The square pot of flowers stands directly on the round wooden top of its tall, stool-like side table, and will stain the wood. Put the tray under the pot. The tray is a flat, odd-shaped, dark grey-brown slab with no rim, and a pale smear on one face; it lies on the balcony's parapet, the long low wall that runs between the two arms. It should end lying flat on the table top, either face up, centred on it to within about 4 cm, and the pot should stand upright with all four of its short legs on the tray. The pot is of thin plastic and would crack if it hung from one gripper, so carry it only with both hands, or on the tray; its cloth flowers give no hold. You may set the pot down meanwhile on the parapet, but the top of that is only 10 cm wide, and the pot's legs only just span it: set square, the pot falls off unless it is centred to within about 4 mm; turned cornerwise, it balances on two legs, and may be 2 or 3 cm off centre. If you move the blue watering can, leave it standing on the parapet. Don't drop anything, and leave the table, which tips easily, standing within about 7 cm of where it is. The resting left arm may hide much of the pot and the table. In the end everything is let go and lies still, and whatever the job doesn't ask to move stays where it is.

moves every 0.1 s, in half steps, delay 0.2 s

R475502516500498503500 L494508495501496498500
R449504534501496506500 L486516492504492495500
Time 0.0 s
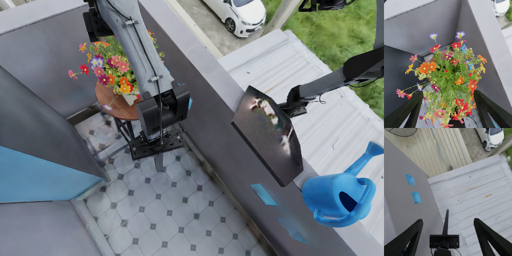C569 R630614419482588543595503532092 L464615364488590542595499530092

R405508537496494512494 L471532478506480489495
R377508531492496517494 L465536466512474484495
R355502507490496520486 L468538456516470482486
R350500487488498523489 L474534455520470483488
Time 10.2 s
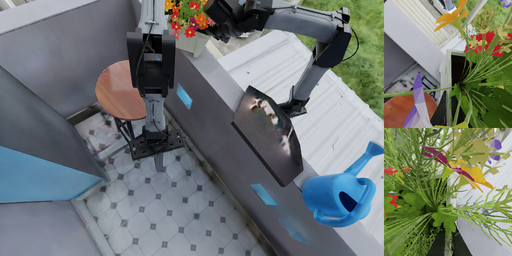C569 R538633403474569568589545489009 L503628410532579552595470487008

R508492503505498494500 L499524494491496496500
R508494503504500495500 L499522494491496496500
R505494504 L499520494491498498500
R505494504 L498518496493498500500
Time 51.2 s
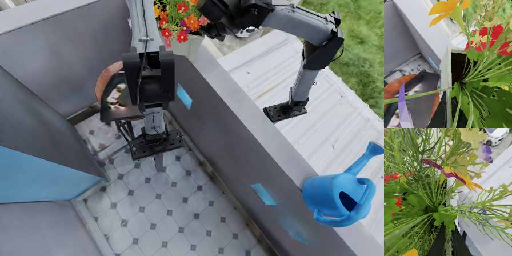C569 R527625393466569564591542503009 L491624394528581552594466502008

R411496469506450499500 L423504405502448501500
R409512472504448498500 L427518411502446501500
R408524476504448498500 L431530416502446501500
R407540481503446500500 L434544421499446502500
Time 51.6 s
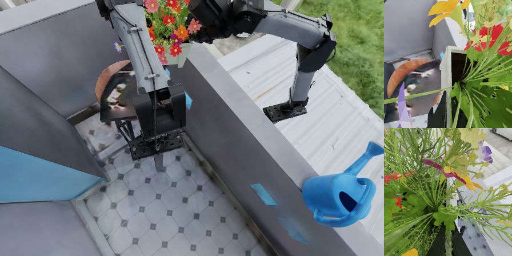C569 R512626385449568553586543528009 L477625376512581558590467527008

R403550483503446500500 L435554424499448502500
R400562483503446500500 L437564428498448499500
R397570481503446500500 L437572428497450498500
R406564482503452500500 L444568441498458499500
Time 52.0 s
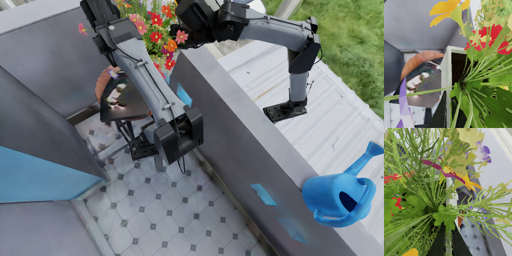C569 R497634380437568537575542550009 L466633361494580560579467552008

R416558485504458501500 L452560451498464499500
R434548491503470502500 L462548467500476500500
R448540493503476502500 L468540476500484500500
R462534497503484502500 L477534488500492500500
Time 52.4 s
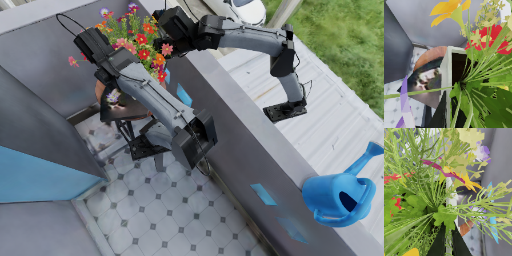C569 R484647376431569522563542565009 L457646351481581556565467569008

R471528498505490504500 L480528493
R480522503505492504500 L487522498
R486520502503494502500 L492520501
R490516503 L496514502
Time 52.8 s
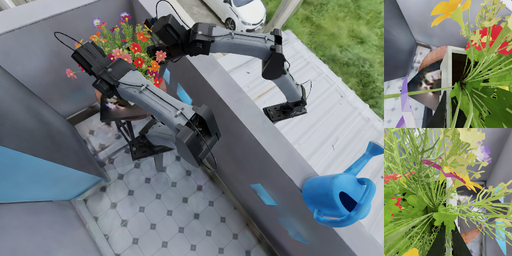C569 R479653374429569518559542569009 L454652348478581555561467572008

R493512502 L499510502
R493512502 L500508500
R493512502 L500508500
R494512501 L500508500
